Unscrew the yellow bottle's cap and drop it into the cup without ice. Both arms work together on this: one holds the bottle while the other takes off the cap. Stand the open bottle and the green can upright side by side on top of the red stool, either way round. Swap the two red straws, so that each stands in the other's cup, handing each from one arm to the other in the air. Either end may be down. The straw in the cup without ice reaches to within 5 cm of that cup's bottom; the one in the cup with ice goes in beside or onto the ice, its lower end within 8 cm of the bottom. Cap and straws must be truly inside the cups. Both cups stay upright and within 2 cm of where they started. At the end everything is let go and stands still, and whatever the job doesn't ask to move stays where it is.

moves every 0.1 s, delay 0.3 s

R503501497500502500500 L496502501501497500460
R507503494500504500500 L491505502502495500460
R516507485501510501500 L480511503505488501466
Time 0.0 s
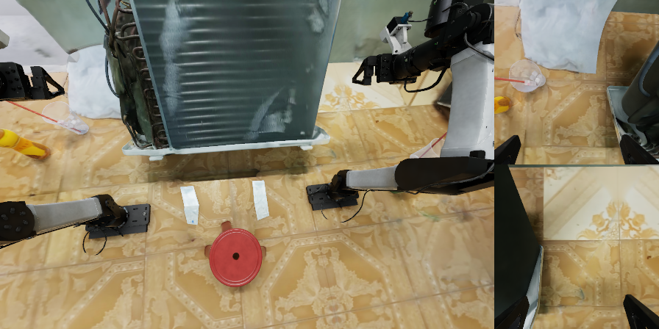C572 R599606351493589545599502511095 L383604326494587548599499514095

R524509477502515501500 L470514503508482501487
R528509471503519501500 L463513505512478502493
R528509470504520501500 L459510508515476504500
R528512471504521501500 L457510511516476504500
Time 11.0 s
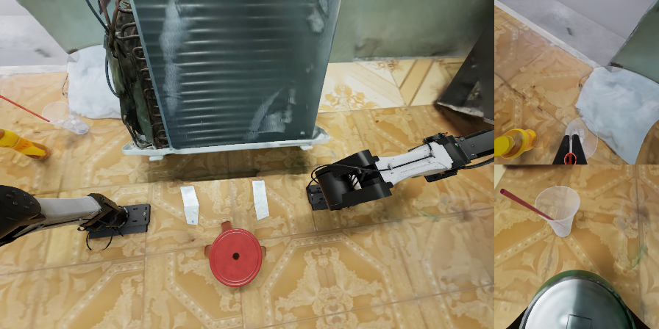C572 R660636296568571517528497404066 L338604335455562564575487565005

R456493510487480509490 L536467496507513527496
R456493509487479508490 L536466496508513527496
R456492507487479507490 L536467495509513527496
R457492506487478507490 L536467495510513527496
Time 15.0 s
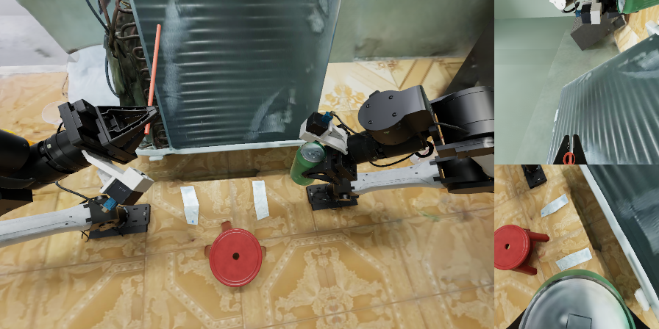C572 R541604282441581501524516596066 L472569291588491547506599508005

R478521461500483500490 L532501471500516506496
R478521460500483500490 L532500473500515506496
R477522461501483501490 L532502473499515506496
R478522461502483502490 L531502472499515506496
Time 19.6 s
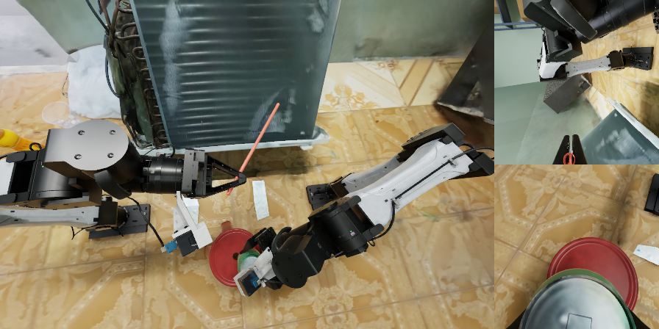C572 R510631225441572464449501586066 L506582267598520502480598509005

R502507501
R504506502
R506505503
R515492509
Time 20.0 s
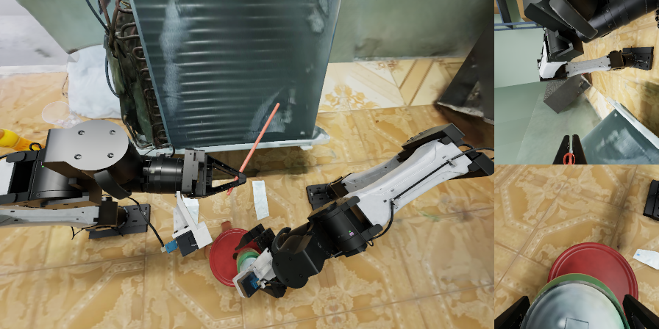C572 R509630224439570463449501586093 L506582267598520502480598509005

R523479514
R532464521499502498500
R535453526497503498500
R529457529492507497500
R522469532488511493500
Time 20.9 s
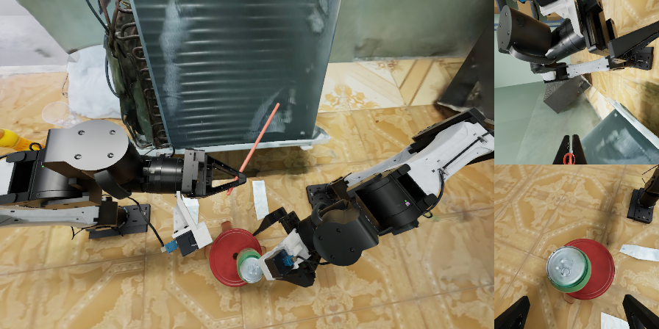C572 R518613235435566462455507589094 L506582267598520502480598509005

R514482526475516492467
R514483525475516492487
R514486524475515492493
R514488523476515491500
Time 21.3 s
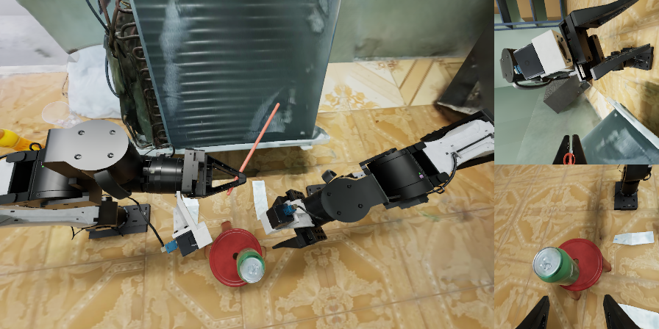C572 R520607245431562462473526593052 L506582267598520502480598509005

R514489523476515491500
R514490522476515492500
R513487523475516493500
R513486522475515494500
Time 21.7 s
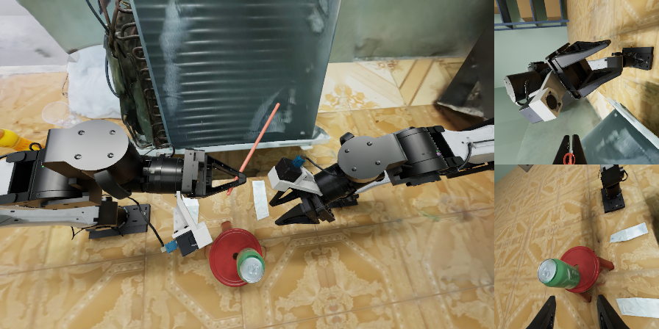C572 R521601255425555463491547588042 L506582267598520502480598509005

R513486522475515494500
R512485521475515495500
R512482520475515496500
R512479520475515497500
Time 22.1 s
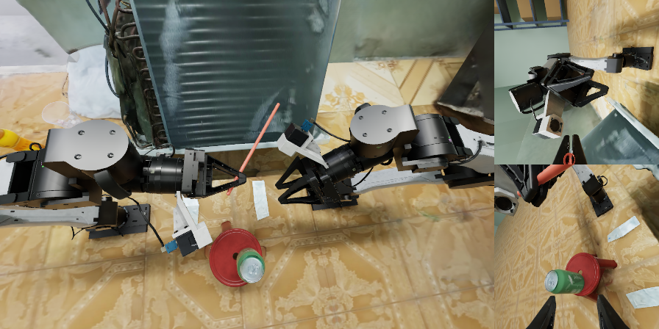C572 R523596265420550467509565576042 L506582267598520502480598509005

R513478520475515498500
R513479520475515498500
R513480519475515499500
R512479519475515499500
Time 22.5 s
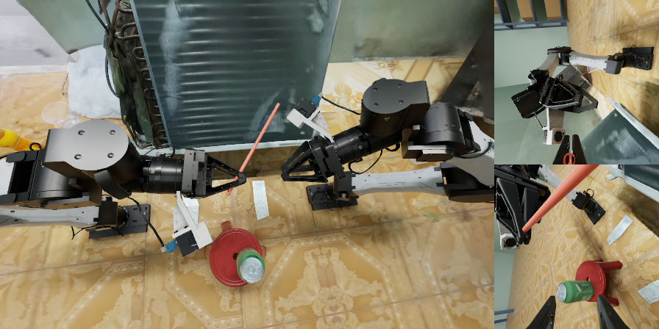C572 R525592273415545472522577560042 L506582267598520502480598509005

R512480519475515500500
R512480520474515500500
R512482519475514500500
R511484516477512500500
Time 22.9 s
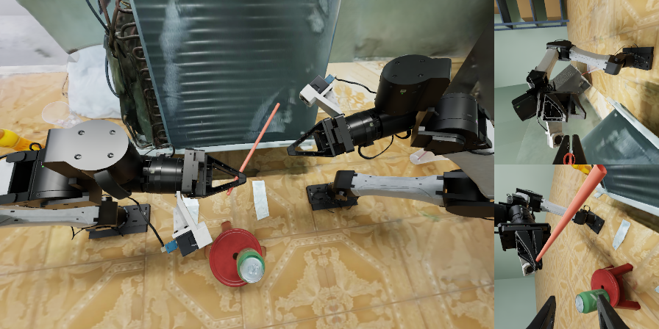C572 R528586284410539482532589534042 L506582267598520502480598509005

R510487510480508501500
R509490507483506501500
R507493505484505500500
R506493503486504500500
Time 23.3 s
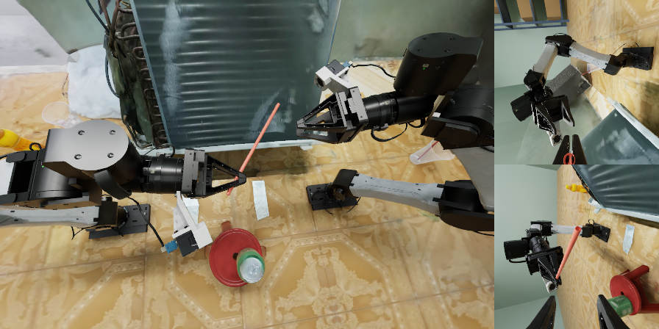C572 R531579293406534492533594510042 L506582267598520502480598509005

R505493502488503500500
R505494503489503500500
R505495501491502500500
R505496501492502500500
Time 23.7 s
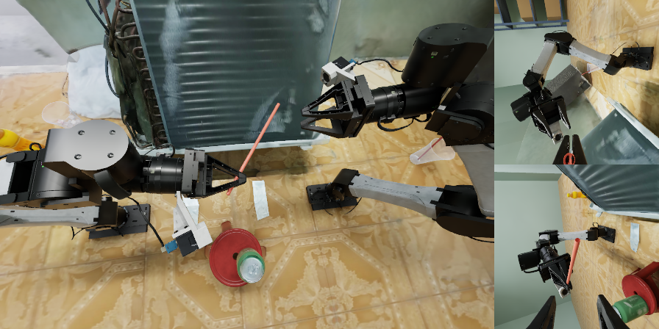C572 R532577296405532495532595496042 L506582267598520502480598509005

R505496501492502501500
R505496501492502501500
R504497499494501500500
R503497496496499500500
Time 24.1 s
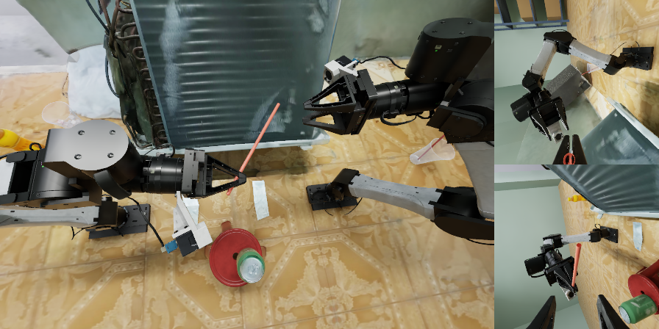C572 R533576298405531497531594489042 L506582267598520502480598509005

R502497495497499500500
R502498496497499500500
R502498496497499500500
R502499497497499500500
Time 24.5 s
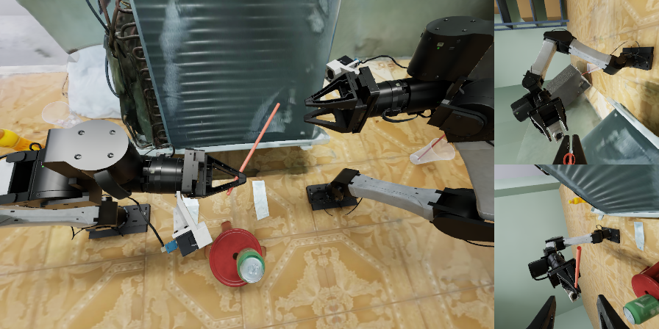C572 R534576299405530498530594486042 L506582267598520502480598509005

R502499497
hold
hold
hold
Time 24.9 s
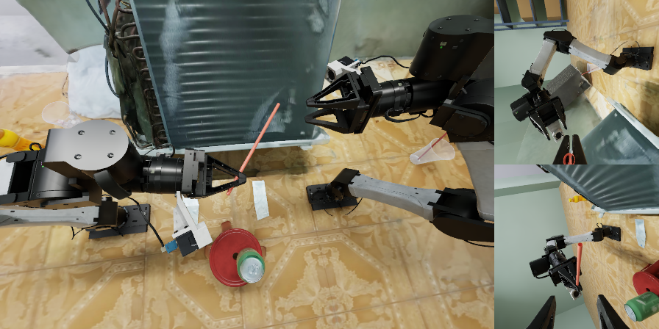C572 R534575298405530497530594484042 L506582267598520502480598509005

hold
hold
R495502501500499500500
R491503502
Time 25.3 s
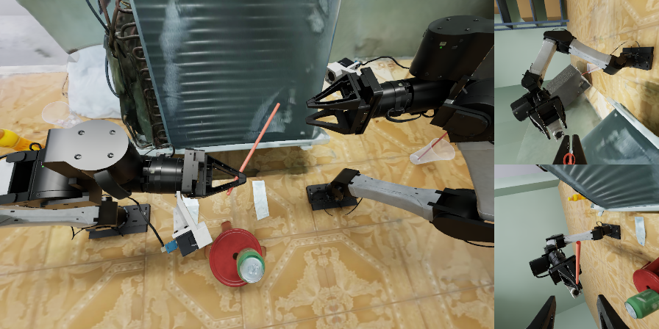C572 R534575298405530496530594483042 L506582267598520502480598509005

R479508504499496501500
R469513506499495501500
R474513507500496501500
R473512507
R475508505502500502500
R477506502502500502500
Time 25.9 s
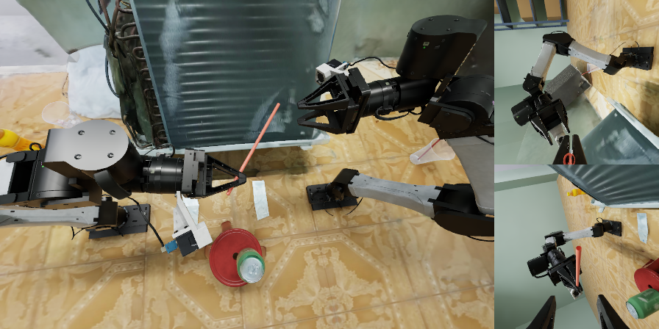C572 R530576298405530492531593482042 L506582267598520502480598509005

R479506504502501502500
R481507506502503501500
R483508504501503501500
R485507504501503501500
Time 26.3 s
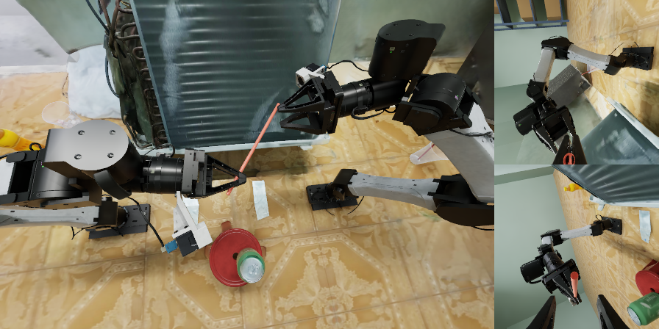C572 R522580298406531487533593482042 L506582267598520502480598509005

R486506504
R486506504
R487507503
R490507503
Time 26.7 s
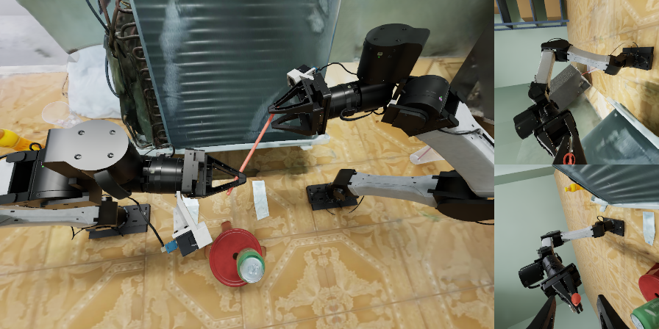C572 R518581298405530487532593482042 L506582267598520502480598509005

R492507503
R495506504502502500460
R496506503501501500460
R497506503501501499480
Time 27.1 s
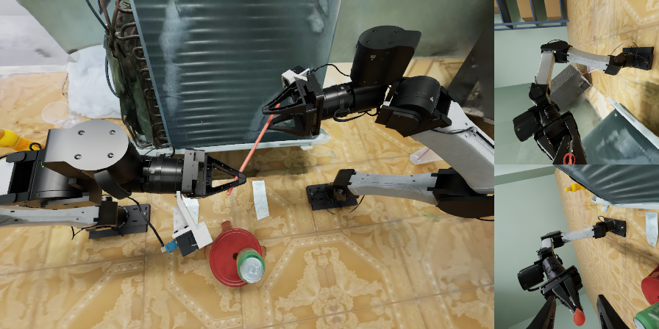C572 R515582298405529488531593482042 L506582267598520502480598509005

R497505503
R497505503
R497505503
R497505503
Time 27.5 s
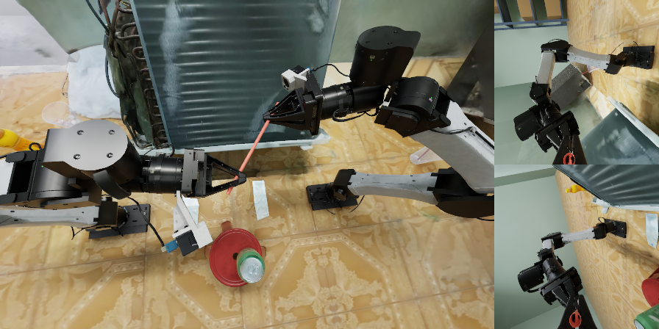C572 R515582299405529488531593482005 L506581268598520502480597510005

R497505502
R498504502
R498503502
R498503502
R499502501
R499502501
R499502501 L501498499
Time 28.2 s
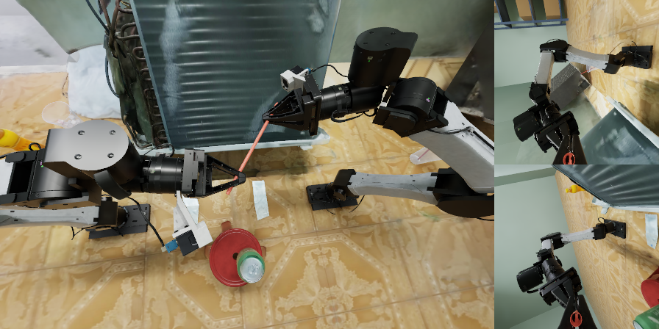C572 R515583299405530488531593482005 L505582268598521503479597509005

R499501501 L501498499
L501498499
L501498500
L501498500
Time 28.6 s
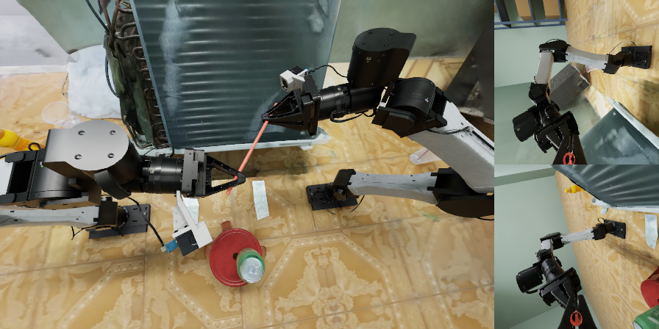C572 R514583299405530488531593482005 L505582268598521503479597509005

L501498500
L501498499
L501498499
L501498499
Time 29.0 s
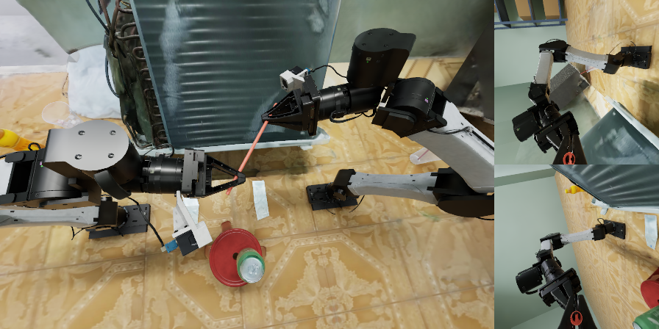C572 R514583299405530489532593482005 L505582268598521503479597509005

L501498500
L501498500501500499538
L501498500501500499538
L500499500501500499526
R504495496 L499504500
R504494495500498502496 L498506501
R504494495500498502496 L498506501
R504495495500498502496 L497505501
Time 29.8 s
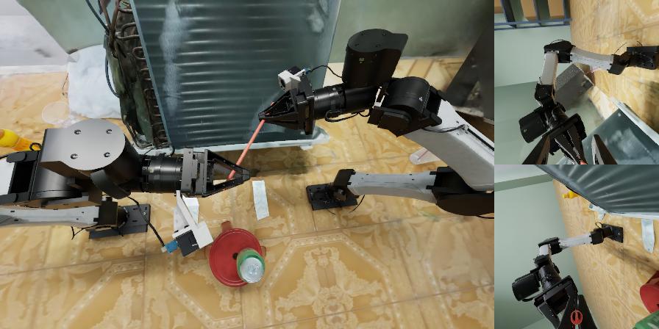C572 R513585301406532491533593482005 L506580268598518502482598509041

R503496496 L496504500
R502498497 L486501500
L477499500
L464496499
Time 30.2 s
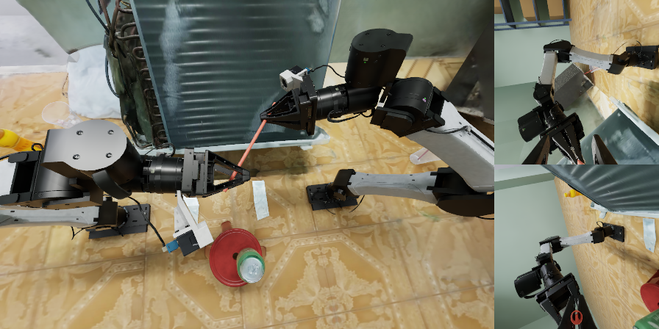C572 R514583300405531491532593482005 L506581268598518502482598510041

L456492498
R500501501 L455494499
R501501502 L459498498499500503500
R509499508501504500496 L472505498499501505500
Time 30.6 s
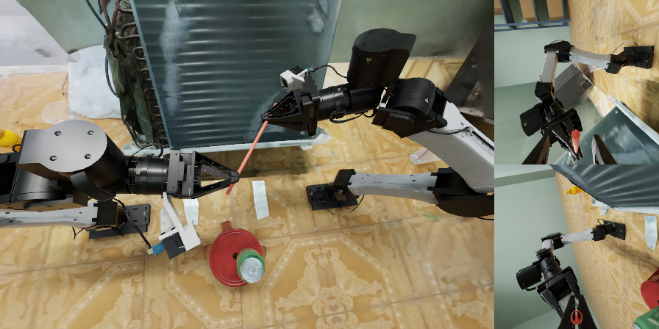C572 R514583299405530489531593483005 L500579267598518502482598510041

R517497514501507500496 L483510499498501506500
R527495520502510499496 L492511500498500505500
R534494522502512498496 L495509500499500504500
R538495521502513498496 L496506500499500503500
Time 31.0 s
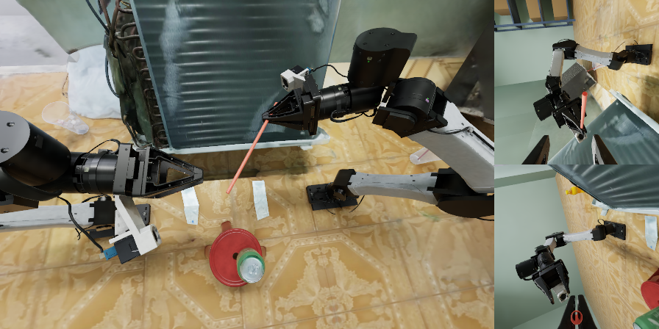C572 R515583300405529491531594482005 L488575267599516502484598511041

R539492519502513498496 L496504500
R541490516503513498496 L496503500
R541490514503514498496 L496502500
R540492513502515498496 L496501501
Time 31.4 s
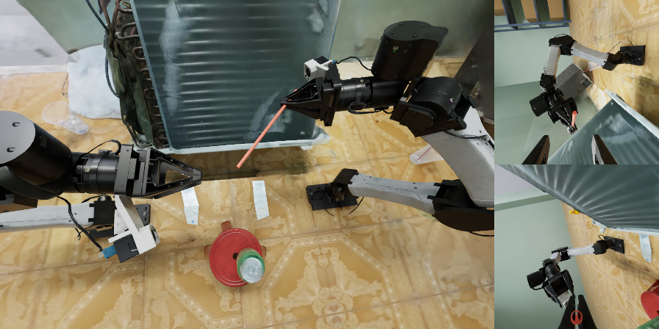C572 R526581309405530506528594480005 L487577267598518502482598510041

R540494513501515498496 L497500500
R540493514501517498496
R540493514501517498496
R539493513501517498496
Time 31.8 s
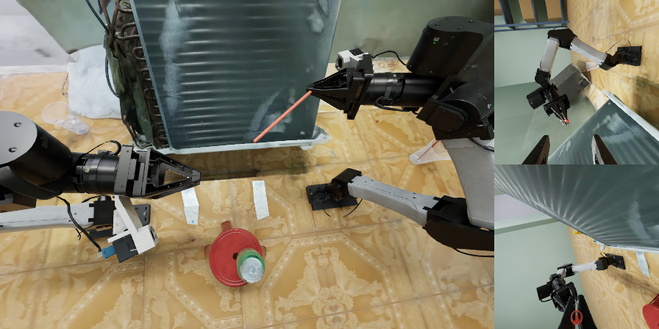C572 R539578315408529525524595478005 L487578267598520502480597510041

R538493513500518498496
R537494514500518498496
R537493512500518498496
R538493512500519498496
